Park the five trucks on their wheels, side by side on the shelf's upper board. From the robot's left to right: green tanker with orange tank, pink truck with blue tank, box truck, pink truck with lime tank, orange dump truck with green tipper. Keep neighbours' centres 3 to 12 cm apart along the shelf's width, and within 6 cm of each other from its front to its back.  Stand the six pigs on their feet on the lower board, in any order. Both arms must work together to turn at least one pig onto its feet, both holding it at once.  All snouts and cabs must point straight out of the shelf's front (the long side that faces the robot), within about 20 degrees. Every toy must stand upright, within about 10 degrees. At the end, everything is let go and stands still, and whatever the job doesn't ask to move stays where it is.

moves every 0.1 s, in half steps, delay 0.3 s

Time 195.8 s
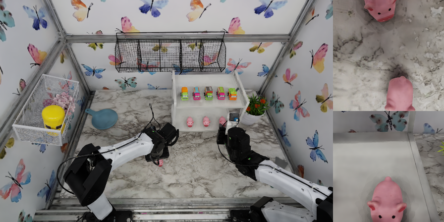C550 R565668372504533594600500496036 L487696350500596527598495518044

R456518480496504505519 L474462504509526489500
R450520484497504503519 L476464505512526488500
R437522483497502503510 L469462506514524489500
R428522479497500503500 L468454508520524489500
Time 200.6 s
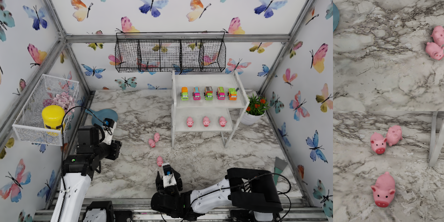C550 R498698332476534591597499526055 L446667350519571568597499474045

R474538524498516504500
R459546532499516506500
R461542544501514507500
R466538553501512507500
R475526557501510507500
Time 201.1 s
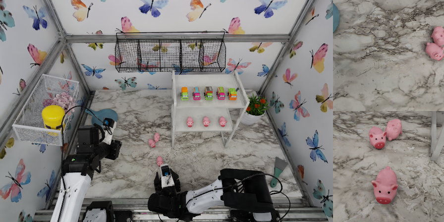C550 R495702333480535591598498522055 L446666350519571568597499474045

R477518557501506507500
R481512553502502505500
R482512546
R479510537501498503500
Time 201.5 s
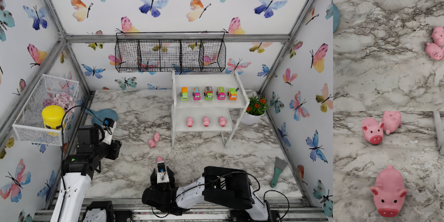C550 R493710340487535593599498515055 L446667350519571568597499474045

R480508530
R478504519
R479500513
R481500509498496504495
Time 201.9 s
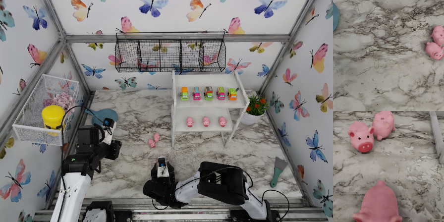C550 R493712347489534593599498512055 L446667350519571568597499474045

R482500507498498504495
R482500507498498504491
R482500507498498504491
R489502506499498502491
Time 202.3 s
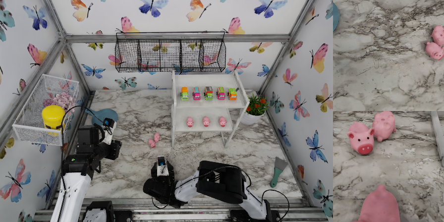C550 R493713348489534593599498513052 L446667350519571568597499474045

R497504503497498501491
R497502501500498500491
R497500501499500502491
R498500499500500500491
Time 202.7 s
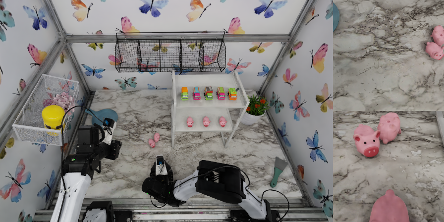C550 R491713348488534593599499513039 L446667350519571568597499474045

R500500500500500500491
R500500500500500500491
R500500500500500500491
R500500500500500500495
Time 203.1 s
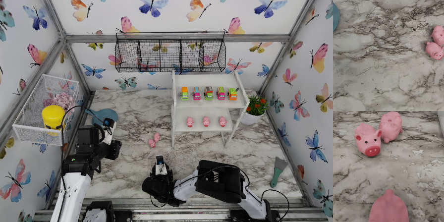C550 R491713349487535593599499514026 L446667350519571568597499474045

R500500500500500500495
R509482500498500495495
R517464497497498488506
R530428500496498489500
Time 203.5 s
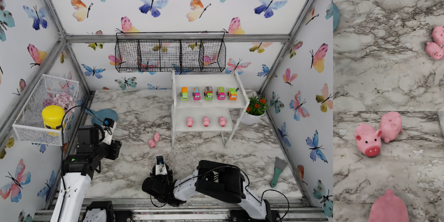C550 R491713349487535593599499514025 L446667350519571568597499474045

R542392503497498492500
R559370509498500499500
R574370511
R585386511499500497500
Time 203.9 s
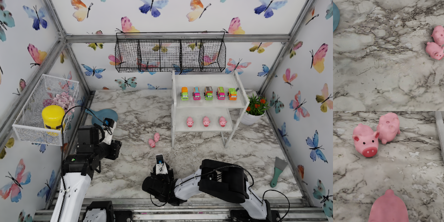C550 R493709348488537592599496514025 L446667350519571568597499474045

R588400513498500495500
R582402521499500493500
R577400528498500495500
R575396533500500496500
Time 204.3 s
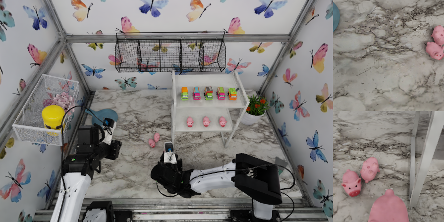C550 R504686352488536593599500513025 L446667350519571568597499474045

R575394533502500496500
R548426519
R524456506
R504480495500494496500
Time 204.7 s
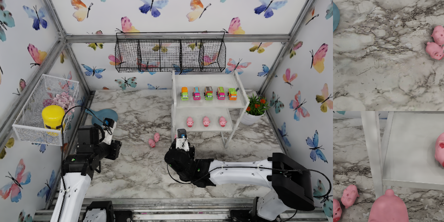C550 R514671358490535593600501510025 L446667350519571568597499474045

R501490492499494497500
R501486494
R501484494
R502484495
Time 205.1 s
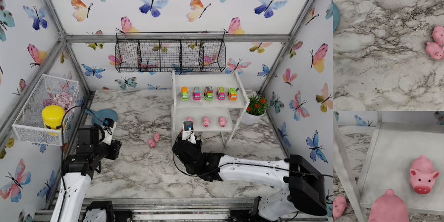C550 R518666360491535593600499510025 L446667350519571568597499474045

R502484496
R501488498
R499496497
hold
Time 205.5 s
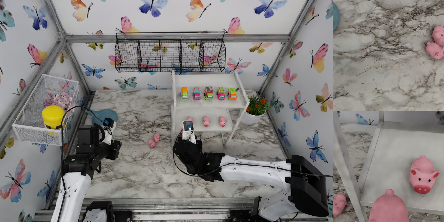C550 R519665360490535593599498511025 L446667350519571568597499474045

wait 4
R489498519501498503500
R477496538502494505500
R477500562502494505500
R482510575503498503500
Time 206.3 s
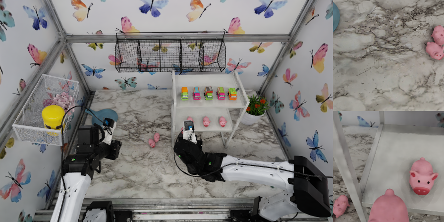C550 R519664360490535593599499512025 L446667350519571568597499474045

R488516562
R489520550
R488518541501500503500
R491518540
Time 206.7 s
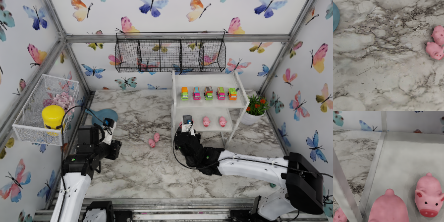C550 R517664367488535593599500512025 L446667350519571568597499474045

R493516534
R495518526502502501500
R497518523
R496522520
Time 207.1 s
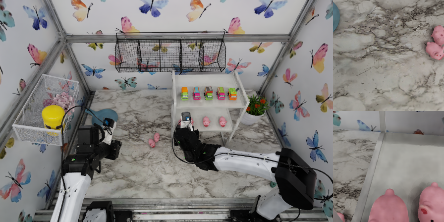C550 R517666372488535593599500512025 L446667350519571568597499474045

R498524519
R502528516499502497500
R502532514
R503532512
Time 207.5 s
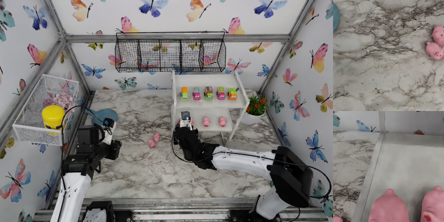C550 R516668374488534593599501512025 L446667350519571568597499474045

R504528511
R505526509
R505526509
R505526509
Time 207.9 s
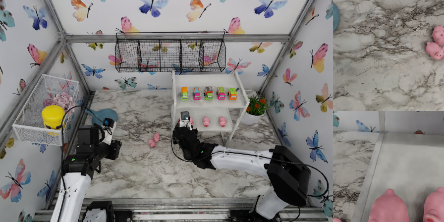C550 R516668375489534593599501512025 L446667350519571568597499474045

R505526509
R504524506
R504518502
R502508501
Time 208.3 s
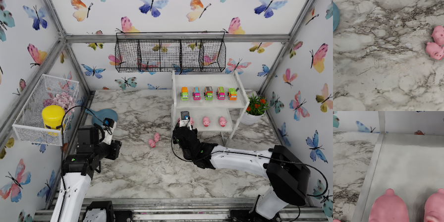C550 R516669375489534593599501512025 L446667350519571568597499474045

R500502500
hold
R500500500500500500514
R500500500500500500512
